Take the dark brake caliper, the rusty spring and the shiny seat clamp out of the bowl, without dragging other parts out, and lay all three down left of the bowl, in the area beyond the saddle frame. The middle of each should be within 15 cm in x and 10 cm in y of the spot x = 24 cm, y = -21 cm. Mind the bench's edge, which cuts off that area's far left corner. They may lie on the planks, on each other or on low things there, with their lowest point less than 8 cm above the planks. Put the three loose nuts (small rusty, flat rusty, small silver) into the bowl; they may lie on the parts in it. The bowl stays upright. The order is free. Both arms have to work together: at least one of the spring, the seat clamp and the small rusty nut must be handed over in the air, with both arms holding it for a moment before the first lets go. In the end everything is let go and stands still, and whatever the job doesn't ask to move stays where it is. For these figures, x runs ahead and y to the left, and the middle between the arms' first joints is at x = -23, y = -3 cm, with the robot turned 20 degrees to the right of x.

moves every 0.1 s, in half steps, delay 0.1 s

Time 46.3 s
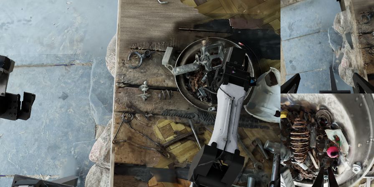C578 R563750306503599511516510402009 L417692291508589544598501480094

R500542497494500502514
R499544496492500503514
R498544494492500503511
R499542496492500503500
R498542494492500503500
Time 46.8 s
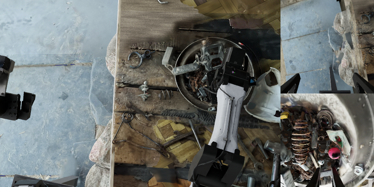C578 R563750306503599512516511402021 L417692291508589544598501480094

R500542493491500501500
R500536493492500503500
R500522497
R502506499
hold
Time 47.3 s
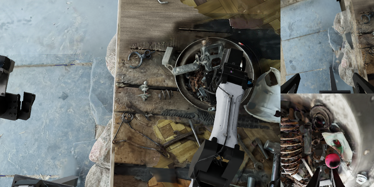C578 R562755305502600508516508402021 L417692291508589544598501480094

hold
R503482505
R503462508500502500500
R511450534502504499518
R517446552504504499518
R517454552503506498509
R511488529
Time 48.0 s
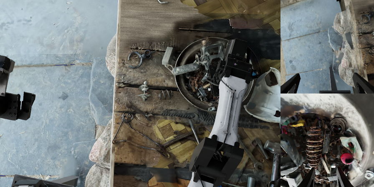C578 R565749314503599513515513402038 L417692291508589544598501480094

R504512512494504502500
R502522503492504503500
R501520502
R502510503
R501504502
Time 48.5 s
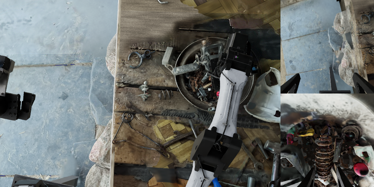C578 R566753318502599510513510401038 L417692291508589544598501480094

R502506503
R502512503
R502512503
R501514504
R501510502
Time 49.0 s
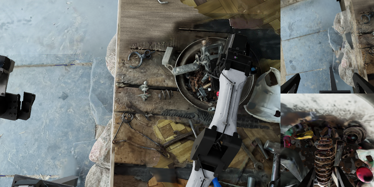C578 R566755318502599511513510401038 L417692291508589544598501480094

R501504502
hold
hold
hold
R501496504502500499462
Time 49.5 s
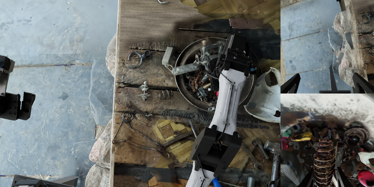C578 R566757318502599511512510401038 L417692291508589544598501480094

R501494504502500499462
R501494504502500499476
R501494504502500499476
R501494504502500499476
R501494504
R500476503
R498460501
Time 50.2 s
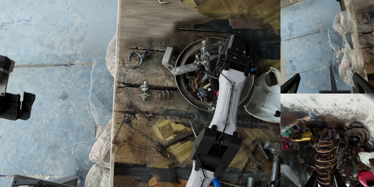C578 R567757318503599511512510401025 L417692291508589544598501480094

R498436497
R496420488
R493426483
R490438475491500501490
R491468472490500502490
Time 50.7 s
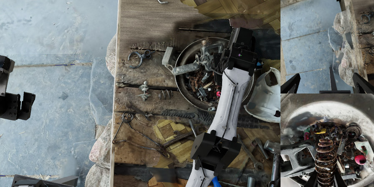C578 R567744321504599516512515402025 L417692291508589544598501480094

R491490472488500504490
R492500474490498502490
R493500483491498501490
R495498489
R496498491
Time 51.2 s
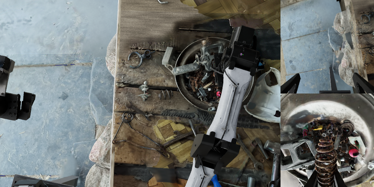C578 R567741318503599513512512401025 L417692291508589544598501480094

R497496492
R498494494
R499494498
R500494500
R500494500
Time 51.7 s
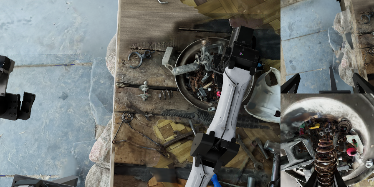C578 R566742317502599510512510401025 L417692291508589544598501480094

R503494500
R503494500
R503494500
R503494500
R503494500
R503494500
R503494500
R487492492507494500490 L529510504495504493500
R471488483514486502490 L558520506488508486500
R463480482521480502490 L582528509483512480495
R462462505533478502490 L590534510480510475495
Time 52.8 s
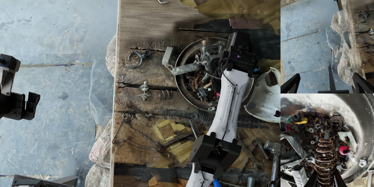C578 R563744311501600506516505401025 L422693292512590542597499476094

R464462518537476501490 L591532507479510473500
R472478519528482502490 L568522504485506479500
R470486513525482504490 L569520505485506479493
R467488508523480506490 L576520508484506477493
R457484498525476507490 L592526509482510474500
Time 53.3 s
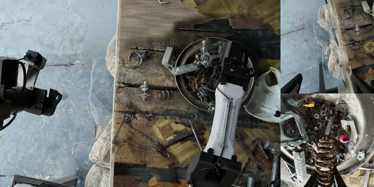C578 R558741309499598518527517405025 L437698293525592530594485470085

R465478505523480506490 L570520510487506478500
R464474508525480504490 L573516510487506478493
R460478506525480504490 L579516508486508476493
R453482496525476507490 L593526508482512474500
R462482502522480507490 L575518509486508476500
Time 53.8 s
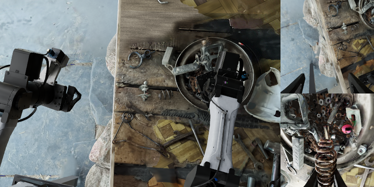C578 R552739305496597525538525411025 L451704294537591518589471466077

R465478505525480507490 L575514509487508475493
R462480505526480506490 L579514508484508474493
R452484494525476507490 L595522507482512474500
R460480501522480507490 L576516508484508477500
R462478505525478507490 L576510508486508476492
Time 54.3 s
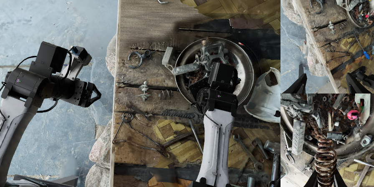C578 R545738301490594532547533418025 L465710295548588506583457464071

R461480503526478506490 L582506509486508473492
R452484494525476507490 L595512510485512471500
R460482501522480507490 L579510506486510476500
R460478506525478507490 L577510505486510476500
R460480501525478507490 L581506507484510474500
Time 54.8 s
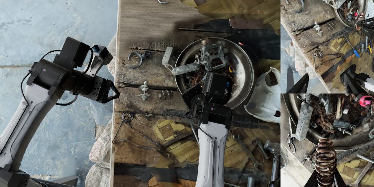C578 R539736298485591538555540427025 L479715297557582494575445465064

R451482493526474509490 L595510507482512471500
R458482500523478508490 L578510504486510476500
R458480503525478507490 L576512501483510475500
R458482503525476507490 L580508503483510473500
R449482494526474509490 L594512505481514469500
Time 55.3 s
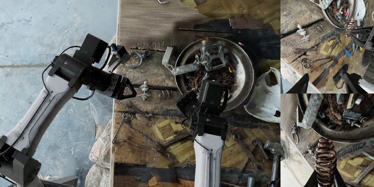C578 R534735294479588544562546437025 L492719298566574484566433466064

R458480500523478508490 L576510501483512475500
R457480501525478507490 L577510498483512475500
R457482501526476509490 L579508498482512474500
R449484494526474509490 L592512499479514470500
R458482500523478508490 L574512497481512477500
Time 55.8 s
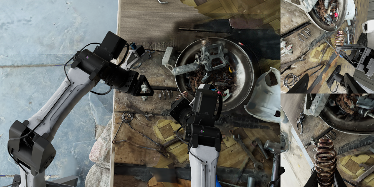C578 R527735291472584547568552448025 L507723299573563473555423468064

R457482501526478509490 L564514487483508480500
R456486499526476509490 L555508484487506485500
R455490495524476510490 L556508483490504485500
R462486502521480510490 L547516484489504488500
R472482509517486507490 L539520485490504492500
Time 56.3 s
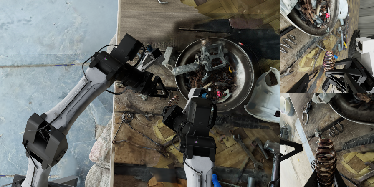C578 R521735287466579550572557460025 L518726298577555467547417470064

R480482514516490506490 L530522487491502494500
R482484513515490507490 L525524487491502497500
R485484510513492508490 L524524486491502497500
R485486510512492506490 L521522485491502497500
R489488508509494506490 L520522486492502499500
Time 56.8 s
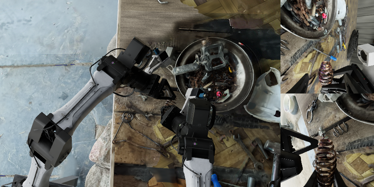C578 R519734288463577552573559465025 L523728296578553466545416470064

R493490507507496503490 L519524485492502499500
R495496503 L520524486492502499500
L514522488492502499500
L509520491493502500500
L504518492493502500500
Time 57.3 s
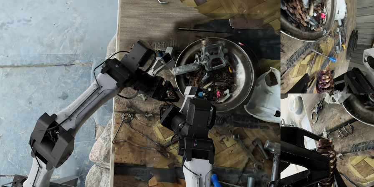C578 R518733289460574554572562469025 L526729295578552466544415471064

L504518492493502500500
L504518492493502500500
L504518492493502500500
L503516491493502500500
L501510492
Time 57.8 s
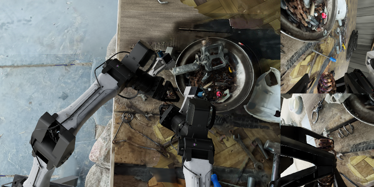C578 R518733289460574554572562469025 L526731295578552465544415472064

L501502494
L502496499
L500496500
hold
hold
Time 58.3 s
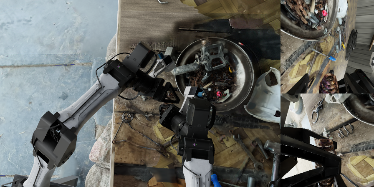C578 R518733289460574554572562469025 L526732294578551463544414473064

hold
L502496499
L502492499
L503494498500500500460
L504494499500500500460
L504494499502500499460
L503494500503500500472
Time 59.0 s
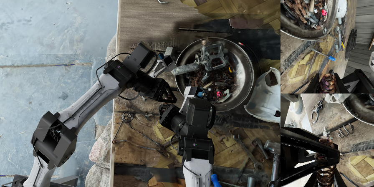C578 R518733289460574554572562469025 L526732294578551463544414474027

L503494500503500500473
L503494500503500500473
L503494500
L503494500
L503494500
L503496500
L503496500
L501496502
L501496502
L501496502
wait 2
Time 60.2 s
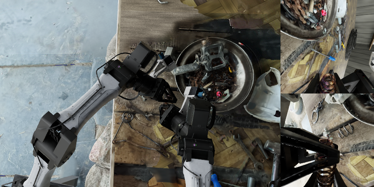C578 R518733289460574554572562469025 L527731294578551463544414473027

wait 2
R502502499498500501518
R503502498498500501518
R500502497498500501516
L497500502
R512476486 L495500503
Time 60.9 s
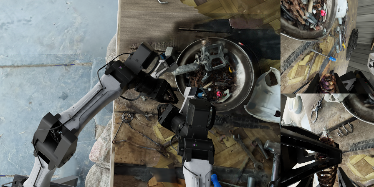C578 R518733288460575553572561468041 L527731293577552464544415472027

R525454470 L495500503
R522452472 L494500502
R532450473500510503500 L480490509506502501490
R541462471491520504500 L464480515515504504490
R557486470480532507500 L447468529527506508490
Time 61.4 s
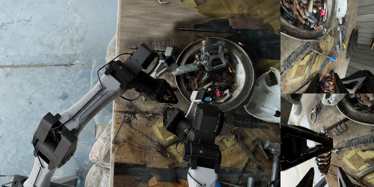C578 R523728284463576554572560465041 L527731293577553463545415471027

R568500475476540507500 L434458541538508510490
R571514480473546507500 L428452548545508512490
R573524483472548505500 L424452548546510517490
R574530487472550505495 L428456550547510521490
R575534489470552506495 L431462555548512523490
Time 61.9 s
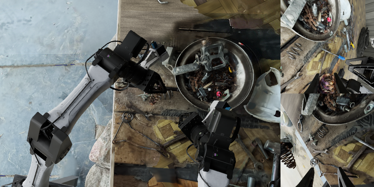C578 R536730279474583550559555441041 L517725302573563473548426453027

R576534491472552505494 L437490561544510528490
R578534492472552505500 L442524567537508532490
R576534491471552503500 L453566569532508539490
R576536491471552503500 L462588568529506541490
R574536490471552503495 L471600557528506544490
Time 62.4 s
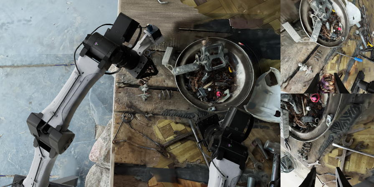C578 R550737277486590540537543417035 L510720316564576491552448432027

R574540487471554503495 L478602549528506544490
R574540487471554503495 L487602541529508545490
R574542487471554503500 L494602536531508544490
R554528489480540502500 L496576522523508533490
R551530486478540500500 L495576521523508533490
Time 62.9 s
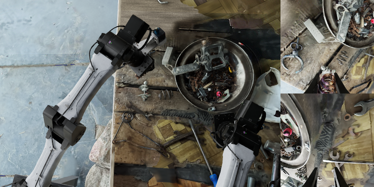C578 R563745276494596527510528404029 L508737324544590502559473424027

R554532487477544502500 L492586527525508536490
R567542487472550502500 L491608526524508542490
R569550484471552503500 L490620521521508544490
R548538481475540503500 L492594513515508536490
R538534481477538502500 L489580512515506529490
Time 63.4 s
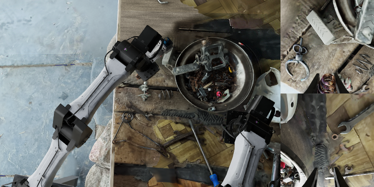C578 R574752275499599516486515402029 L509751326527596512558493419027

R535532483477538502500 L486566515513506522490
R537536484477538502500 L488560514512504521490
R528530481481530504500 L492536513512504514490
R517528479484522501500 L494530509508504511490
R509526481488516501500 L492528503504504509490
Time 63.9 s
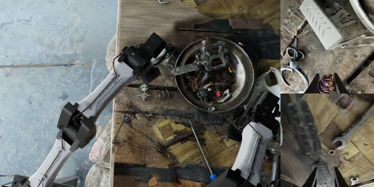C578 R580758275500600506470506405029 L508760327518597516556503417027

R507528485488514501500 L493520505504502509490
R505532487490512502500 L492522503503502508490
R506534488491510501500 L493522500503502508490
R506532488491510501500 L494522499500502507490
R508532487491510501500 L496516498
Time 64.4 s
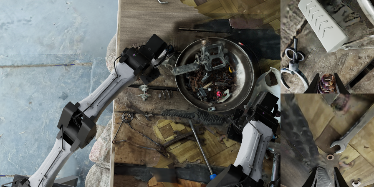C578 R580761274500600504466504406029 L508762327516597517556505417027

R504530485491510501500 L498508501
R503524483491510501500 L498500501500500500514
R503518483491508501500 L501496502502500499512
R502518482491508501500 L501496502502500499510
R502518482491506501500
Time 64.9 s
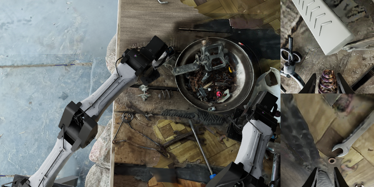C578 R581762275500600504464503407029 L507764327515597517555506417038

R502518482491506501500
R501516484492506503500 L499496498
R499510488494504502500 L499496498
R497504492 L499494498
R497500495 L499494498
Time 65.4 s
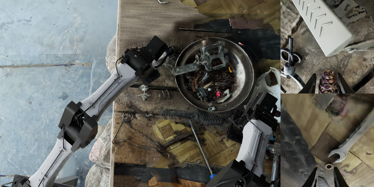C578 R581764273500600501462501408029 L507765327514597517555507417038

R498500497 L500494500
L500494500
L500494500
L500494500
L500494500
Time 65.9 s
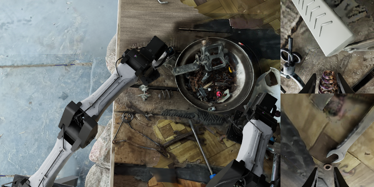C578 R581765273500600500462500408029 L507765327515597517555507417038

L500494500
L500494500
R500506497 L497472495
R501514494 L491448491
R502520496 L484422484
R503520500 L477398482
R506518505 L479398483
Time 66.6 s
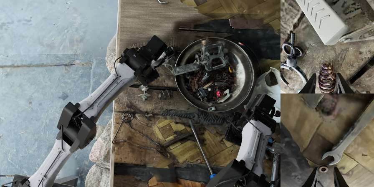C578 R580766271499600498461498408029 L506760326514598516555506417038

R506522505503500498494 L470406477
R506526505503500498494 L463420475
R505528504 L459434473
R503528500502500499493 L457430477
R503530500502500499493 L453426479
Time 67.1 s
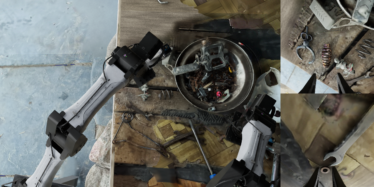C578 R581766272499600500461499408022 L502742321515597518554507416038

R502528499500500500481 L462446487
R499528496500500500484 L473470492
R500528493498500501488 L484490499
R500530493498500501488 L488498501
R500512493498500501488 L490498502
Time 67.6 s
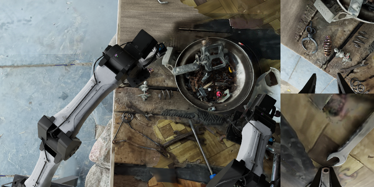C578 R581766273500600501461501408014 L498734319515597518554507416038

R500494493 L491498504
R500478493 L493498505
R500466493 L497498502
R501456494
R504450502
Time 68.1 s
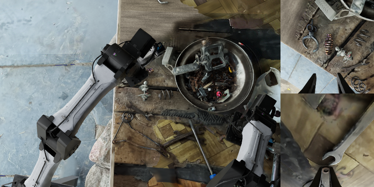C578 R580766271498600499461498408014 L496734319514597518555507417038

R506454505 L503496500
R507452507505500497490
R509452509507500495490 L503496500
R509450509508500494490 L503498500
R507450507508498494490 L503496500
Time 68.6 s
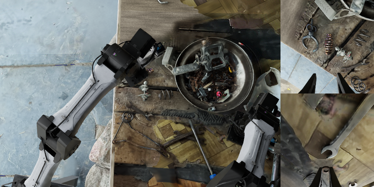C578 R580762271497600497461496408014 L496734319514598517555507417038

R507450507508498494490 L503496500
R510454510508500494490 L501496502
R510460510508500494490 L501496502
R509466509507500495490
R509468509508498494490
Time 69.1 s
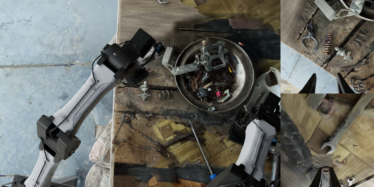C578 R580759271497600497461496408014 L496734319514598517555507417038

R509468509508500494490
R509474509508500494490
R505482507505498497490
R502494503
hold
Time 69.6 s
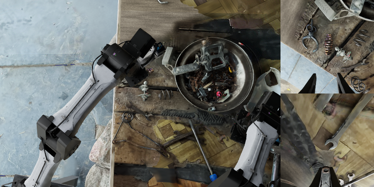C578 R581755272499600500461500408014 L496734319514597517555507417038

hold
hold
R499482513502494499490
R498460526503486498490
R498450550504480495490
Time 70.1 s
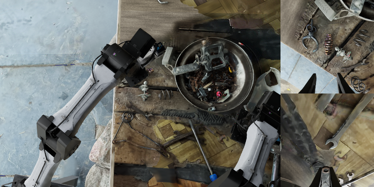C578 R582753273500600501462501407014 L496734319514597517555507417038

R494454565504474495490
R484470567499472498490
R480496570496472501490
R482510569492472503490
R484514567494474502490
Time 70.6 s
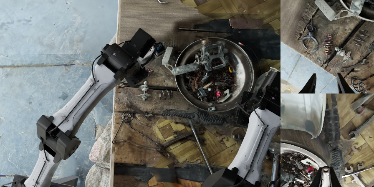C578 R583741287505599509477510403014 L496734319514597517555507417038

R484516575496472501490
R483520577496472501490
R486526578496472501490
R485548569496472501490
R485562555494474499490
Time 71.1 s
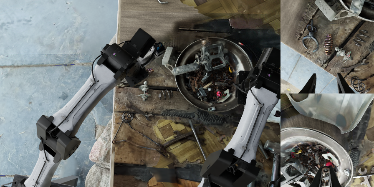C578 R583739304506599513493514401014 L496734319514597518555507417038

R483566546494476499490
R487558541496480501490
R493554532497486500490
R495554521500492500490
R494556512
